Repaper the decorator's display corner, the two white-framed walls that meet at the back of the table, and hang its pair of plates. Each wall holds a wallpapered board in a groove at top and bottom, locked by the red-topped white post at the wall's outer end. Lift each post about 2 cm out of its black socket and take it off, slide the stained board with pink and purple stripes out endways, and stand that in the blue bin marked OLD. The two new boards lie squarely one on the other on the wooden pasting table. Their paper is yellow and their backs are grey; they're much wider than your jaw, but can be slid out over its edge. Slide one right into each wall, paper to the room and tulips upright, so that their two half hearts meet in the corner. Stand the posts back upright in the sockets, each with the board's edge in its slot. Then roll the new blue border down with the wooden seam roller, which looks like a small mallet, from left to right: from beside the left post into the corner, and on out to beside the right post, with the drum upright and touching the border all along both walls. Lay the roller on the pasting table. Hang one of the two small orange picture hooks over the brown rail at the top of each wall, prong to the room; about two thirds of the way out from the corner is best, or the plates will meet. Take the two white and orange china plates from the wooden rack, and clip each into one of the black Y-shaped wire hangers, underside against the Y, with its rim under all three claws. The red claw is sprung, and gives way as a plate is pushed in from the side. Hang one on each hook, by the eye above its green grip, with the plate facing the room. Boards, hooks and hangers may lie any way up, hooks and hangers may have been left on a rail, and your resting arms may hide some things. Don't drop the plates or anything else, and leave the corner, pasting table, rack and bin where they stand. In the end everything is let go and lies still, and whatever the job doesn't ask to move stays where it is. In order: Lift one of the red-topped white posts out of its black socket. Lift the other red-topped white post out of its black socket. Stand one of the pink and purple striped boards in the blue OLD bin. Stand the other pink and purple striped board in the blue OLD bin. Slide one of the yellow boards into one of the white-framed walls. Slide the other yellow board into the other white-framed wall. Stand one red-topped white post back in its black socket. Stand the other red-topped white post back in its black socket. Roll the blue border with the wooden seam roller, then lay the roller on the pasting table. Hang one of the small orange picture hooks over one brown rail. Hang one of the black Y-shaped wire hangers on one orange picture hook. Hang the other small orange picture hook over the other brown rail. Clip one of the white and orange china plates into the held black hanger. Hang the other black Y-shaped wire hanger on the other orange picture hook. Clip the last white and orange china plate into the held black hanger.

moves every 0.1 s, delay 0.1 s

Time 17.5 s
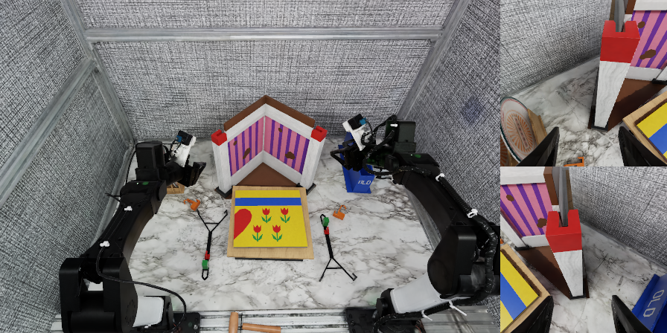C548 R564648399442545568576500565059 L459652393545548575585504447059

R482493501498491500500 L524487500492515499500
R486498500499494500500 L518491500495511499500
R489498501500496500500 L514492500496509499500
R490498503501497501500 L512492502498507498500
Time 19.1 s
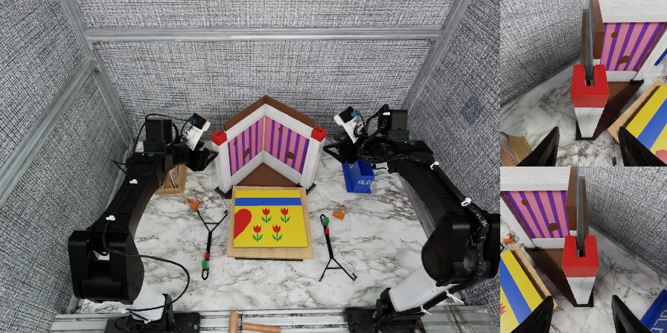C548 R558645401437546562570499572059 L468646398556552564575500434059

R497498501 L503494502
L503496501
L503498500
L503499500
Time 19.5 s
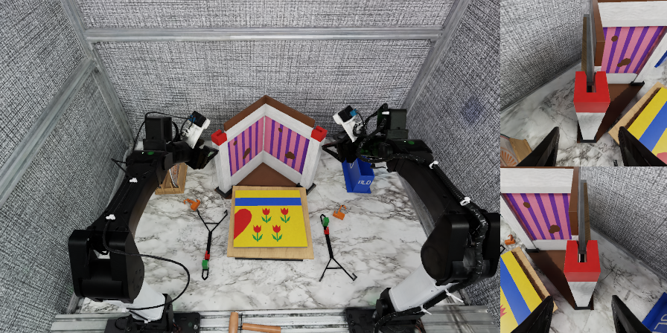C548 R557645402436545562569499572059 L469645399557551564575501433059

hold
hold
hold
hold
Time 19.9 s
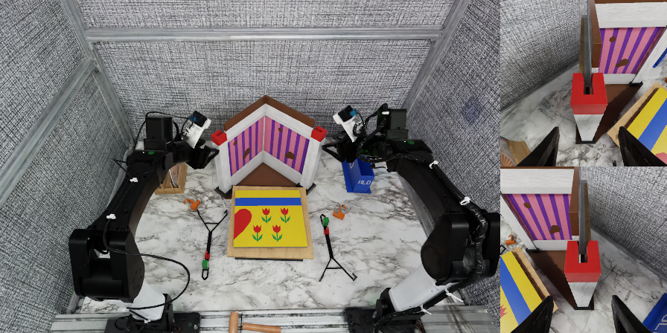C548 R557645402436545562569499572059 L469645399558551564574500433059

R499500503 L501500503501499500500
R497501507501501500500 L503500507502499499500
R492505511 L507504512
R488509515 L510509516502499500500
R487512516 L512512517
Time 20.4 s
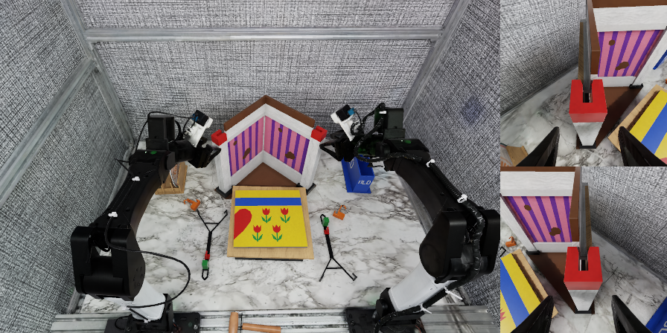C548 R555645403434544561568500573059 L471645400559549564573501432059

R489513517 L511512518
R493510514500503499500 L507510515500497500500
R495508512 L504507513500497501500
R499506509500503498500 L501504509500496501500
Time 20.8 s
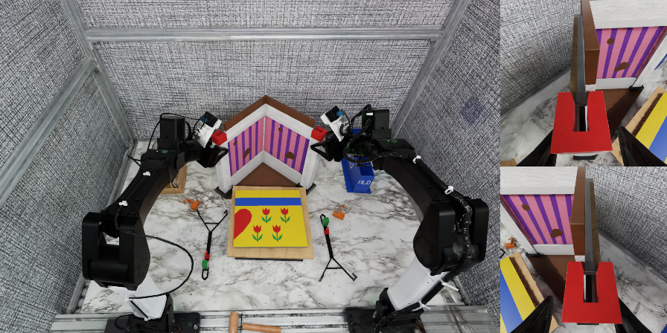C548 R549649407433545560567501574059 L476650404561550562571500430059

R500504507 L500503507500497501500
R502502505 L498502505500497501500
R504502504 L496503504500497501500
R504502504501502498490 L495503503500496501490
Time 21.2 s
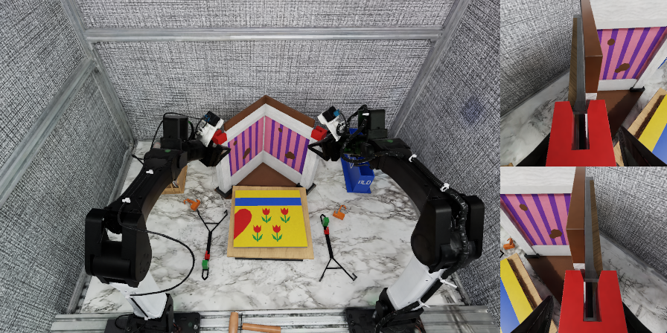C548 R548650408433545560567501574059 L478650406561549562571501430059

R504502504500502498490 L495502503500496501490
R504502504500502498494 L495503503499496501494
R504502503 L496504502499497501500
R504503501 L496504501499497501500
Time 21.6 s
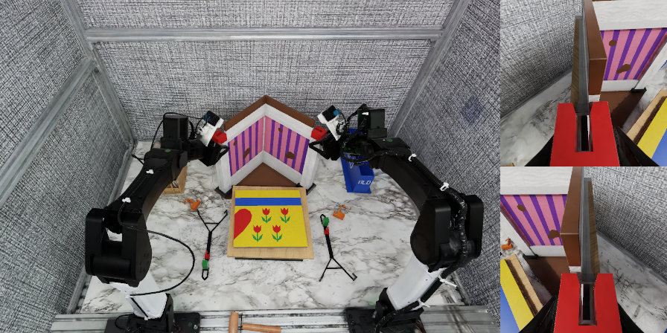C548 R548650409434545561568500573049 L477650406560549563572501431049

R503502500 L497504501
R502502499 L498503500
R501502499 L499503499
R501502499500500500491 L500503499499500500491
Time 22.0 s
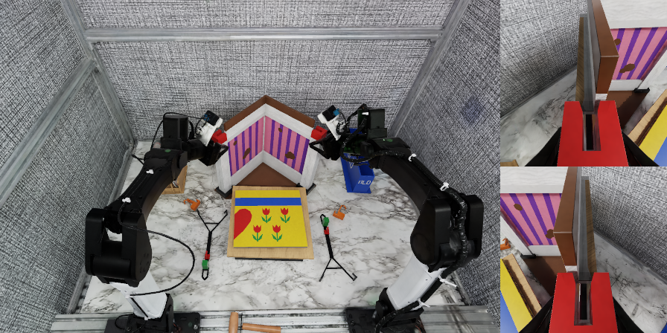C548 R549650409435545561569500573049 L476650407558550564573501432049

R501502499500500500491 L500502499499500500491
R501502499500500500495 L500502498
R500502499 L500502498
R500502499 L500502498
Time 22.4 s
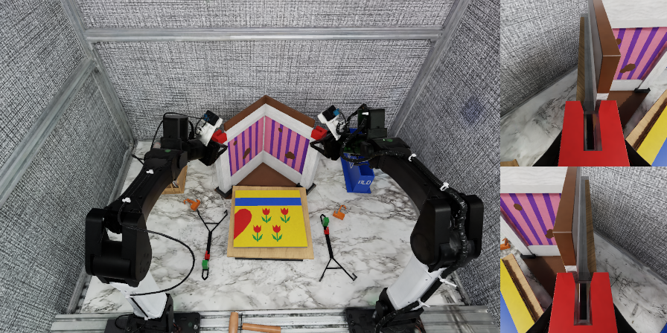C548 R549650409435545561569500573041 L476650407558550564574501432041

R500502499
R500502499
hold
R500499499500500500479 L500500499500501500480
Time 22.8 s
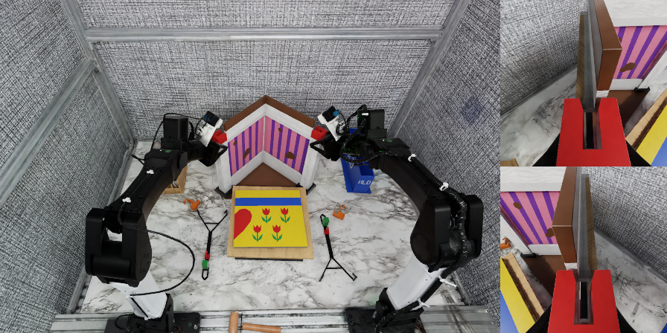C548 R549651409435546561569500573041 L476651407558550564574501432041

R500498500501500500479 L500500499500501500480
R500498500501500500488 L500500499500501500489
R500498500501500500489 L500500499500501500489
R500498500500500500489 L501500499500501500489
R500498500
R500498500
R500498500
R500498500
R499488498502499501490 L501490498502501499490
R498480497504498502490 L502481497504502499490
R499475496504498502490 L502476495504502499490
R499471494504498502490 L501471494504502499490
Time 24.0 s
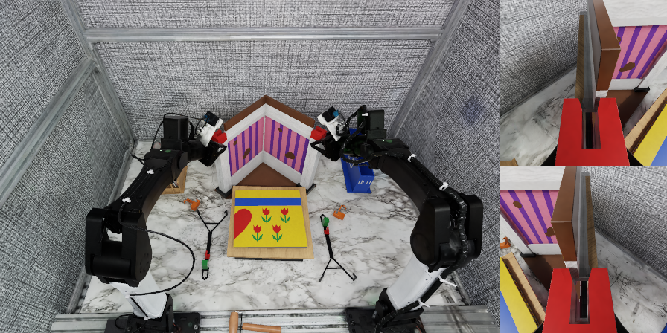C548 R549652409435546561569500573032 L476651407558550564573501432032

R499465493504498502490 L500465493504501498490
R499461492504498502490 L500459492505501498490
R500458492505498502490 L500455492505501498490
R500457492505498502490 L499452492506501498490
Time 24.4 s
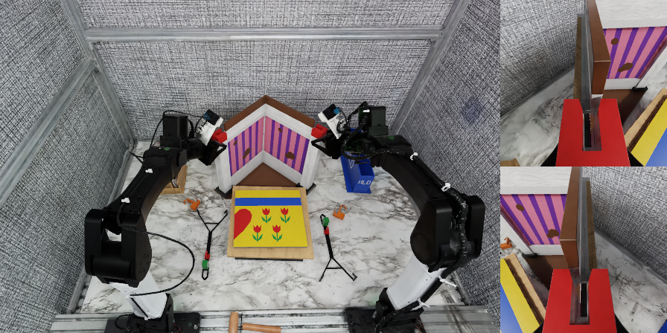C548 R549648408435547561568500573032 L477649406559551563573501431032

R500466494504498502490 L500460494505501498490
R499473496504498502490 L500469496505501498490
R498481497503499502490 L502475499505501498490
R498485498502499502490 L502479500504501498490
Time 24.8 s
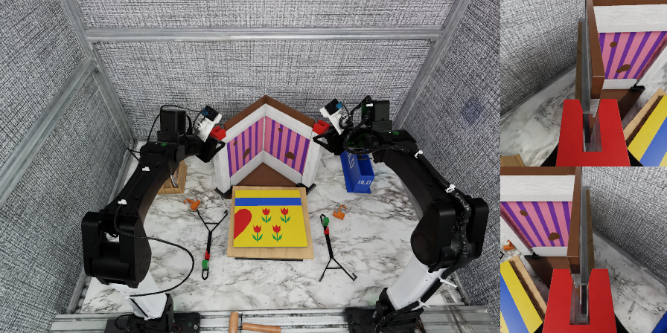C548 R549644408436547561569500573032 L476646405558552562573500432032

R498487499 L502481501504500498490
R498488500501499502490 L503483502503500498490
R498488500 L503483503503500498490
R498488500 L502483503503500498490
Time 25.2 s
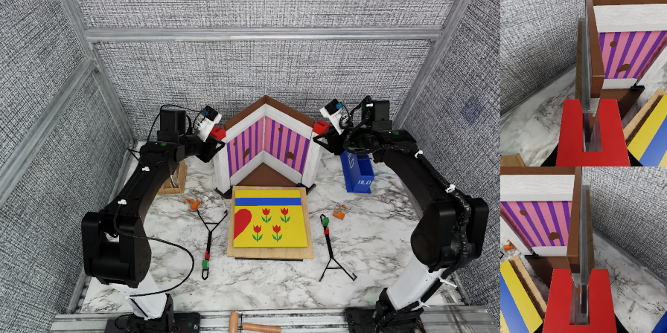C548 R550645408436547560569500573032 L476646405558553562573500432032

R498488500 L501483503503500498490
R498488500 L501483503503500498490
R498488501 L502484503503500498490
R497488501 L502484503504500498490
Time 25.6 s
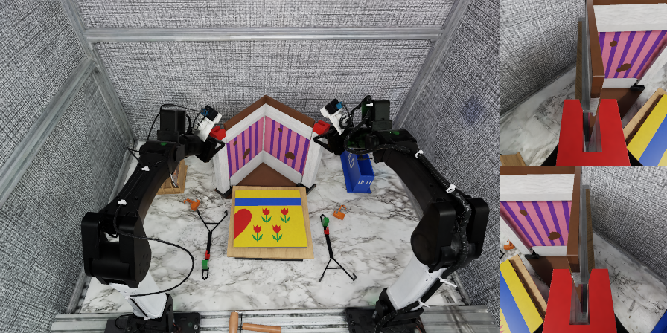C548 R550644408436547560569500573032 L476645405558553562573500432032

R497489501502499502490 L502486504504500498490
R497493501 L501488503503500498490
R498497500 L502489503503500498490
R498498500 L501492502503500499490
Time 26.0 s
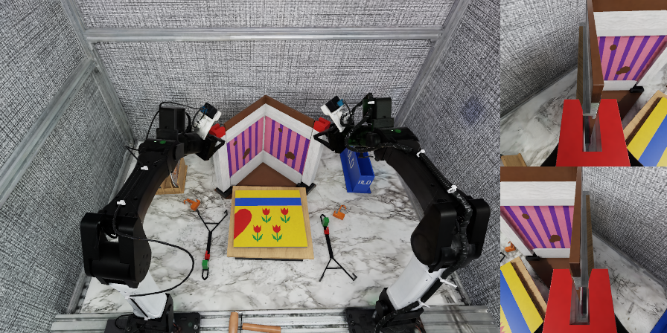C548 R549642408435546561568500573032 L476643405558552563573500432032

R498498500 L501496502
R498498500 L500498502
R499498500 L500498501
hold
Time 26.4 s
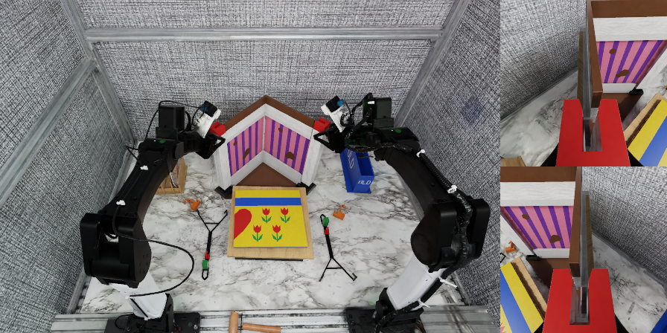C548 R549642408435546561569500573032 L476642406559551563573500432032

R499498500
R499499500
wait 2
R502501492500498500490 L496505492499501501490
R506503484499497500490 L492509484497502501490
R514503475499497500490 L486508474497503501490
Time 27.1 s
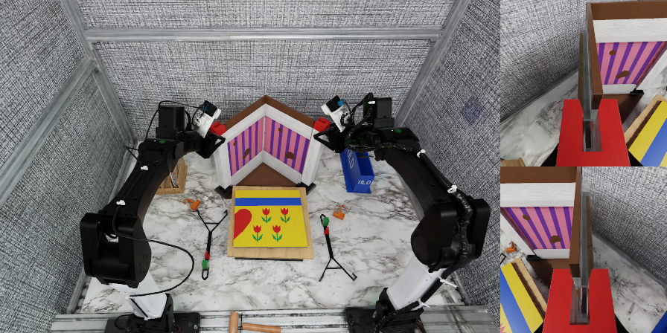C548 R550642408435546560568501573032 L476642405559550563573501432032

R521502467498497499490 L481502467498503500490
R525500468 L478498469498503500490
R525500473497499499490 L477496474499503500490
R522507495497500498490 L480501496498503500490
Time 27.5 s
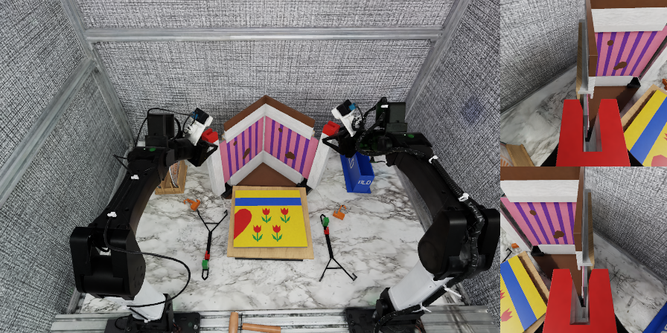C548 R556640402433544560567501574032 L470642399559551563573500432032

R519514514496500497490 L483509514496503501490
R515516522495500497490 L488512521495503501490
R513518532495501497490 L489513531496502500490
R513519532494501497490 L488514531495501500490
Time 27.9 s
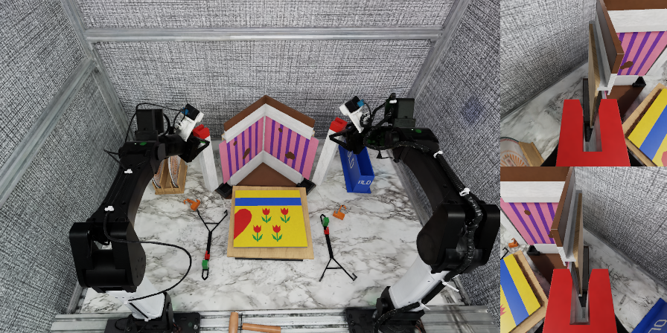C548 R561641407433544560567501575032 L464642403559551563573501431032

R511517531495501498490 L488511531495501500490
R509514520495501498490 L492508521496501500490
R508512514496501498490 L495506515498501500490
R507509513497501498490 L497504511
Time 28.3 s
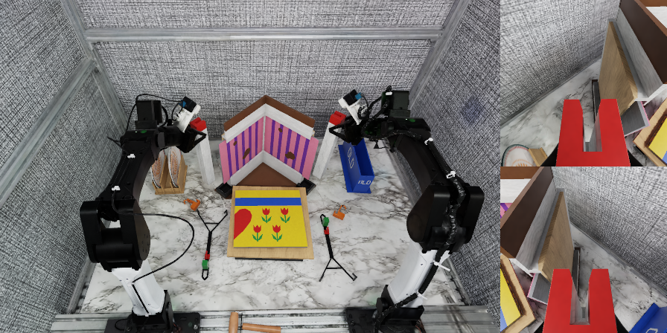C548 R563643417433545559567502574032 L460644414558552563574500432032

R507507515 L497501514499502500490
R508510514498501497490 L496502514
R508515510498501497490 L496508510499501500490
R507517507498501497490 L496512506
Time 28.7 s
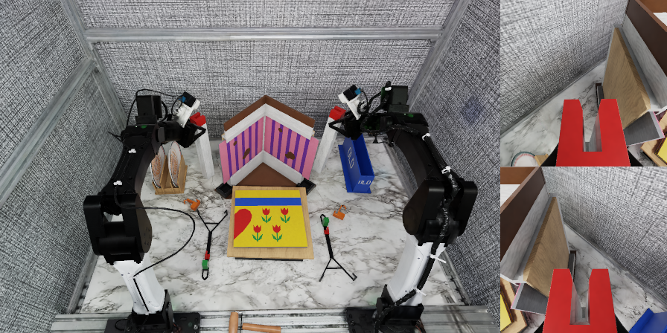C548 R564642422433543560567501574032 L460643418558550564573502432032

R506517507498501497490 L497514505
R506515507499502498490 L497515505499501500490
R506517505499502498490 L497518504
R506517503498502497490 L497519502497501500490
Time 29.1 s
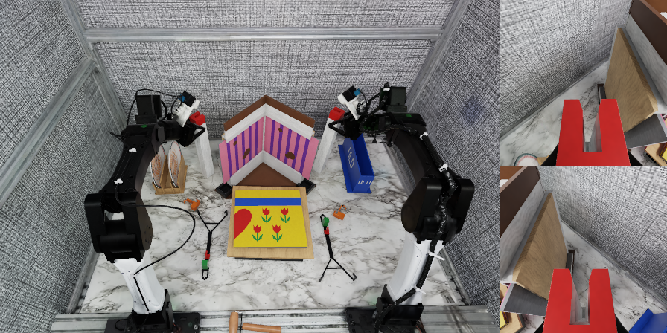C548 R564644424433543560567500574032 L459643419558550565573503432032

R506520500497502497490 L498520501496501500490
R506518499496502498490 L498517500496501500490
R506518499496502498490 L498517500496501500490
R506515500496502498490 L498516500496501500490
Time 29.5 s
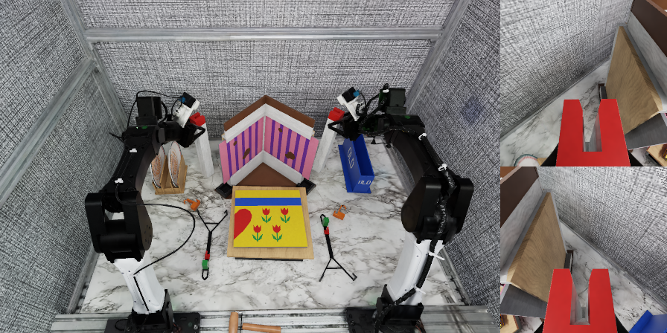C548 R564645424433543560567500574032 L459644420558550565573503432032

R506514500497502497490 L498516500496501500490
R506514499497502497490 L498516500496501500490
R506514499496502498490 L498515500496501500490
R505513500497502498490 L499511499
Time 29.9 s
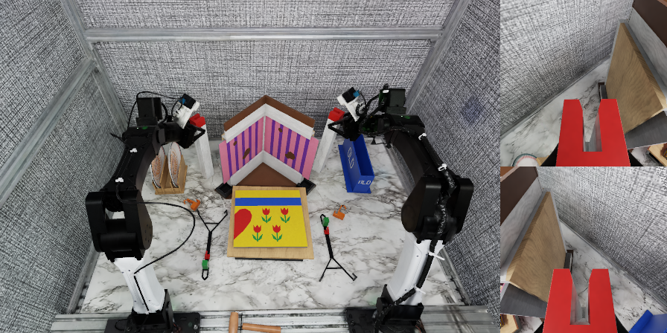C548 R564646424433543560567500574032 L459646420558551564573502432032

R505510500497502498490 L500505498
R503509500498501498490 L501501497
R502507500 L501499498
R501506500 L501499498
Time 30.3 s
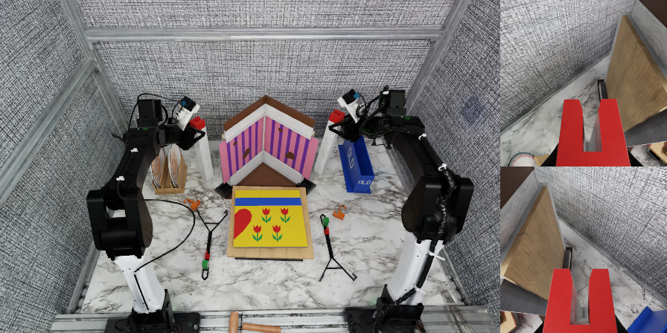C548 R565647424434545560568500574032 L458649420558552563573501431032

R501505500
R500503500 L500498499
R500501499 L500498500
L500497500
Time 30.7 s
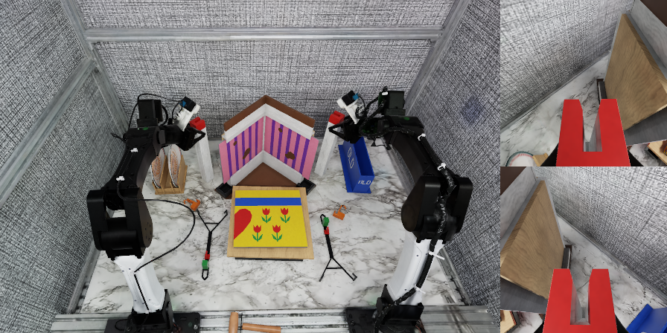C548 R566649424435546560568500573032 L458649420559552562573500431032

L500497500
L500497500
L500497500
L500497500
L500497500
L500497500
L500497500
L500497500
R500498500 L500497500
R500498500 L500497500
R500499501 L500498501
R499499502502500500490 L500499502502500500490
R499503502 L500501502
R499506502 L500504502
R499505501 L500508501
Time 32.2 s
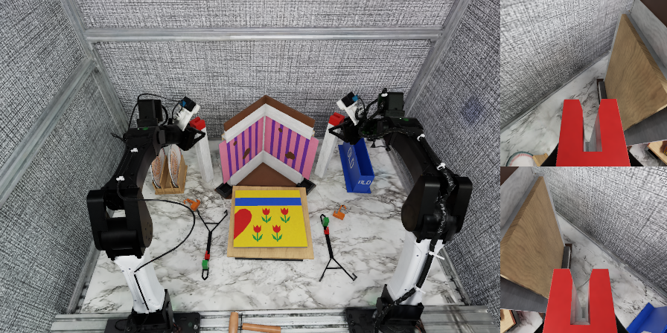C548 R566650424435547560568501573032 L458649420559552562573500431032

R499502501 L500511500
R499498502503500499490 L501509499
R499499501 L501505499
R499499501
